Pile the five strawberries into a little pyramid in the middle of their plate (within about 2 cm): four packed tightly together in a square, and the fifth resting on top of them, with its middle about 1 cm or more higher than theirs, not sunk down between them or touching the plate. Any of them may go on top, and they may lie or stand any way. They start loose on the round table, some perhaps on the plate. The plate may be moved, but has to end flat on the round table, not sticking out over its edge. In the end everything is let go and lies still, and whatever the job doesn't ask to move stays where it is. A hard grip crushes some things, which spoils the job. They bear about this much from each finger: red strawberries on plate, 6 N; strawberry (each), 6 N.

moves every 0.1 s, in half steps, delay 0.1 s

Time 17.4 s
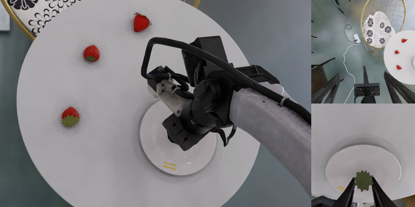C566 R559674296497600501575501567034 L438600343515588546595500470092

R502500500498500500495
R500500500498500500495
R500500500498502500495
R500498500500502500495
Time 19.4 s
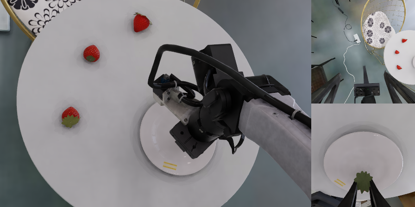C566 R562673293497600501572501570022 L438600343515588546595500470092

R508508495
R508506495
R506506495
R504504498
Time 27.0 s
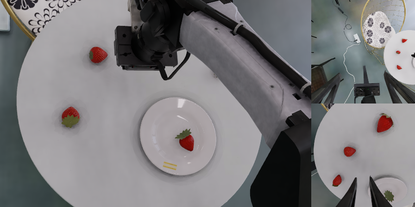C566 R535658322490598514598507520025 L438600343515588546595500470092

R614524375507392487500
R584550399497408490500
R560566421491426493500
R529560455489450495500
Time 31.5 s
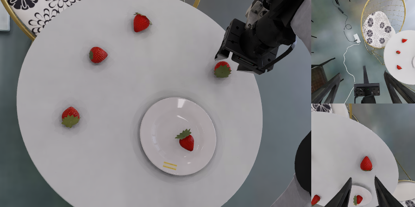C566 R584663334496599510595506469047 L438600343515588546595500470092

R507508509
R503506508
R501502506
R501500506
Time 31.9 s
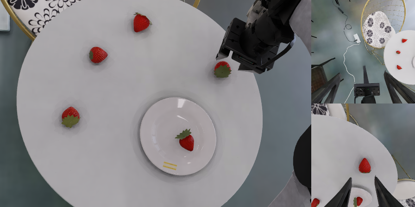C566 R586664335499600509594504466047 L438600343515588546595500470092

R500500504
hold
hold
hold
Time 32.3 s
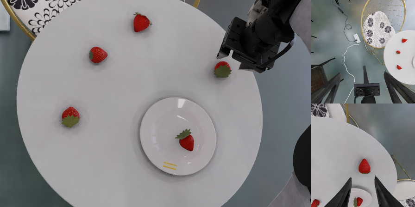C566 R586664335499600510594504466047 L438600343515588546595500470092

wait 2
R502514502498498502500
R504526504496498500500
R504540504492498501500
R504544504492498501500
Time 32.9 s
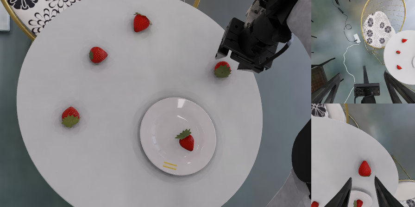C566 R586666336499600508594504466047 L438600343515588546595500470092

R504538504494498501495
R502528500494498501495
R504518500496498500495
R502510500
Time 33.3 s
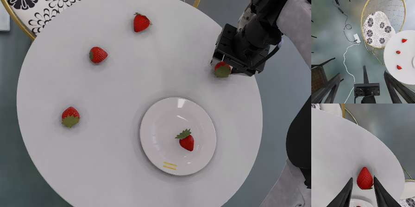C566 R586673336499600504594502466042 L438600343515588546595500470092

R502504502500498500495
R502500500500498500495
R504500500500498500495
R504500500500498500495
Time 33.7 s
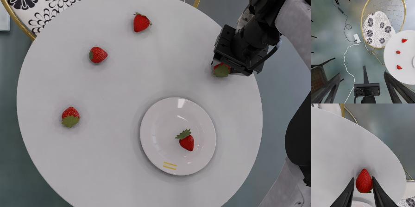C566 R586674336499600504594502465036 L438600343515588546595500470092

R502500500500498500495
R502500500500498500495
hold
hold
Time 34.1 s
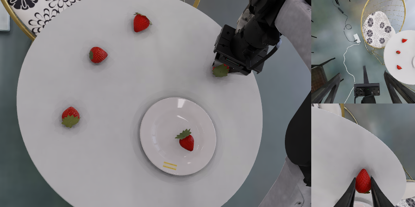C566 R586674336499600504594502466028 L438600343515588546595500470092

hold
hold
hold
R500484502504500500500
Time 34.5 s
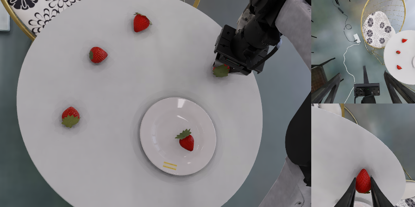C566 R586674336499600504594502466028 L438600343515588546595500470092

R500468504508500499500
R501450506512500499500
R501430506516500498500
R489410495520502500500
R476400480522502500500
R450406445520504502500
R428422411515506505500
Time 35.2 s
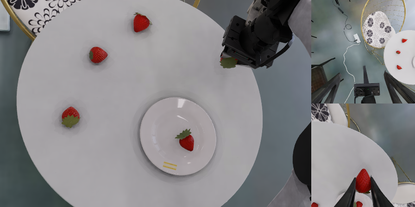C566 R586663336500599514594505467028 L438600343515588546595500470092

R410446393511508507500
R412460389511510507500
R421486380507514509500
R429504375505516510500
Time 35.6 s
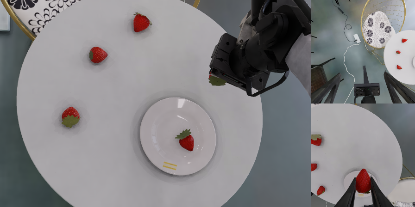C566 R574654320498598520594508467028 L438600343515588546595500470092

R447530393497516508500
R461548416488514505500
R478550448486512503500
R486544465486508501500
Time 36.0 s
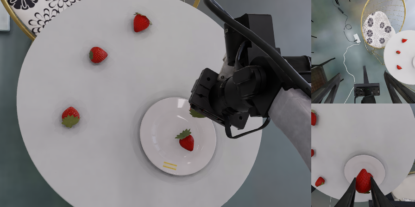C566 R566657306497598520593511464028 L438600343515588546595500470092

R492528479490506501500
R492522479492504501500
R492514479494504501500
R492512479494502503500
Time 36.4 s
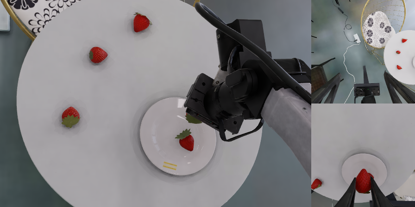C566 R566661305497599516592509461028 L438600343515588546595500470092

R492512479
R492512479
R492508485
R493502491
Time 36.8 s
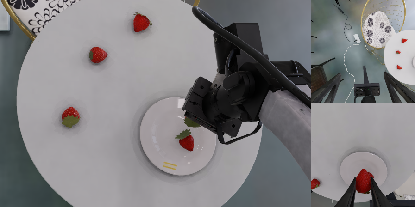C566 R565662303497599514591508460028 L438600343515588546595500470092

R496498496
R498498498
hold
hold
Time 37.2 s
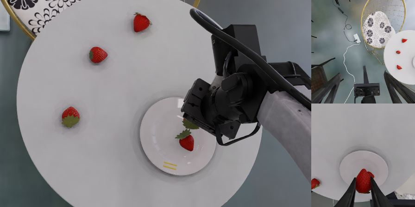C566 R565663302497599514591509460028 L438600343515588546595500470092

hold
R500510500498500498500
R500522500494500499500
R500536502490500497500
R500548502486500497500
R502550500484500498500
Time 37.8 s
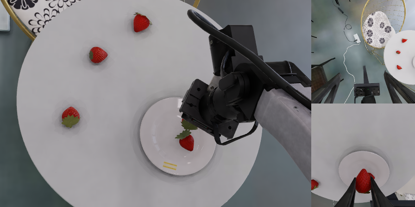C566 R565665302497599511591507459028 L438600343515588546595500470092

R502544498486500497500
R502534500490500497500
R502526500494500499500
R500518502
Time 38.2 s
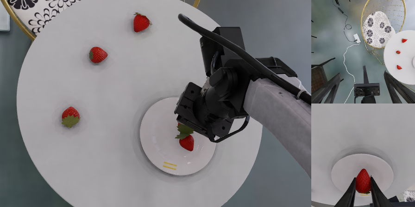C566 R565671302498600505591504459028 L438600343515588546595500470092

R502514500
R502514500
R502514500
R502514500
R502512500
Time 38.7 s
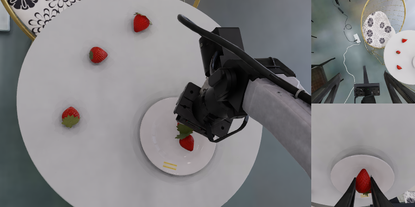C566 R565671302498600505591504459028 L438600343515588546595500470092

R502510498
R502504500
hold
hold
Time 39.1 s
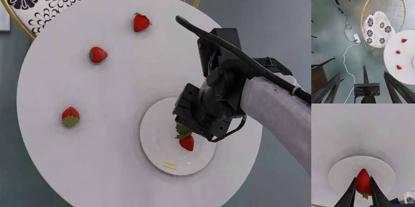C566 R565673302498600504591503459028 L438600343515588546595500470092

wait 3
R500500500500500500509
R500500500500500500509
R500500500500500500505
hold
hold
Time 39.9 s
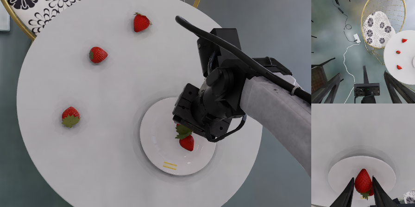C566 R565673302498600503591503459037 L438600343515588546595500470092

hold
R498488504504500500500
R499476506508500501500
R499466508512500501500
R499454508514500503500
R499446506516500502500
R498440504519500504500
R483436510521496504500
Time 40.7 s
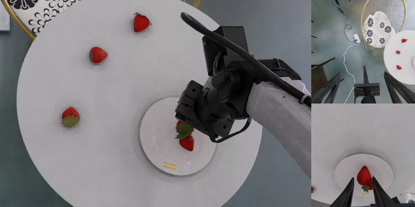C566 R564668303497600510591507459037 L438600343515588546595500470092

R467432515521492504500
R428436524517484504508
R395430537515478506508
R371438540513474507500
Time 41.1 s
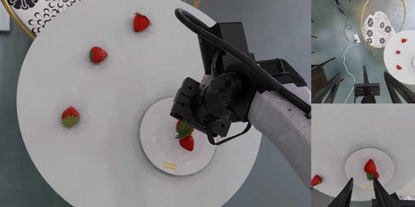C566 R558661303495599515594510467043 L438600343515588546595500470092

R365456532507474505500
R361476515500474504500
R360482505498476502500
R361490494498478502500
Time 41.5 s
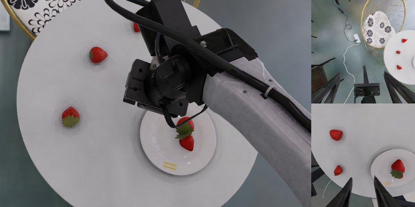C566 R535656307490598515598512484044 L438600343515588546595500470092

R360498487498478500500
R386512484496484498500
R410526485494488497500
R451526495493496495500
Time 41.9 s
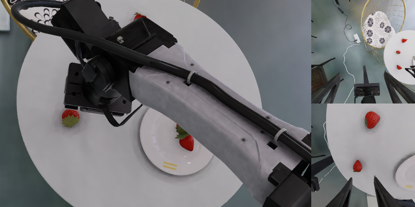C566 R513660304490599510599511498044 L438600343515588546595500470092

R474520503
R487502507
R489490507
R489486507
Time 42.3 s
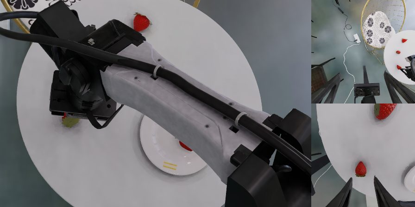C566 R510665302493600506600507499044 L438600343515588546595500470092

R489486507
R489486507
R489486507
R488488505
R492492503
R496494500
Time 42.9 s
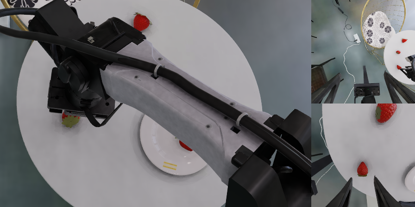C566 R509664303492599507600508499044 L438600343515588546595500470092

hold
hold
hold
hold
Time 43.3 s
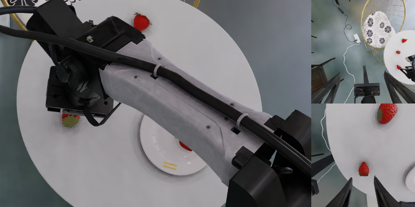C566 R509664303491599508600509499044 L438600343515588546595500470092

R500512498498498496500
R498524496495496494500
R498540496493496491500
R499550494493496491500
R502544498495496492495
R504536498495498492495
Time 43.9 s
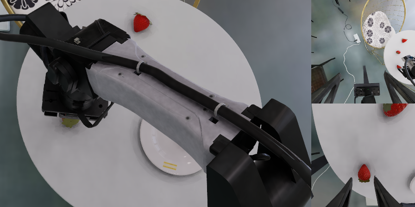C566 R508670302495600503600505500043 L438600343515588546595500470092

R504526500497498494495
R502520502
R500512504502498498495
R500508504502498500495
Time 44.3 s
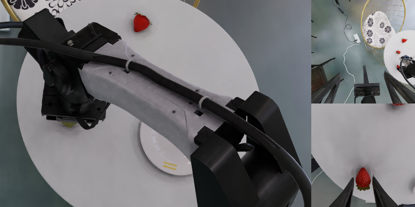C566 R508673302498600501600502500037 L438600343515588546595500470092

R502506504502498500495
R502506504502498498495
R502506504502498498495
R502506504502498498495
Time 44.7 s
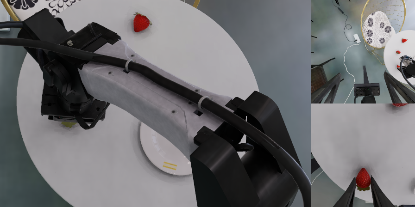C566 R508673302498600501600502500029 L438600343515588546595500470092

R502506504
R502506502
R502504500
R502504500
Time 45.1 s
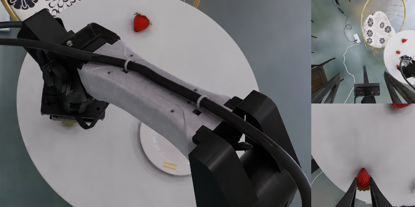C566 R508674302498600502600502500025 L438600343515588546595500470092

hold
R500488500502500504500
R498470502505500506500
R498452502507500509500
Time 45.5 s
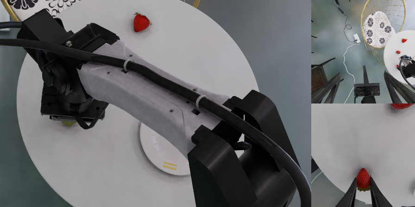C566 R508674302498600502600502501025 L438600343515588546595500470092

R498432502511500511500
R521414508515484512500
R541406512517468512500
R581418510517442506500
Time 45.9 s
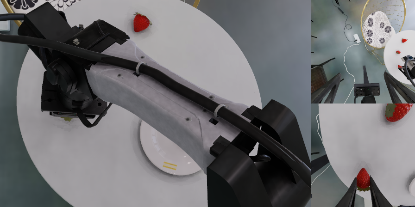C566 R508667304493599508600507506025 L438600343515588546595500470092

R614434512516426498500
R627452505517410492500
R624462497517402488500
R619472487517396486500
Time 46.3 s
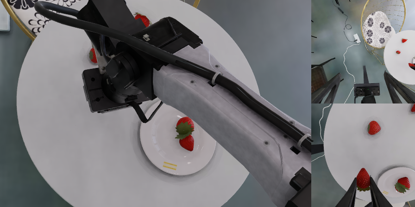C566 R522658306490599513594505533025 L438600343515588546595500470092

R615480486516394484500
R610492478516392482500
R606500475514392480500
R588516473506402481500
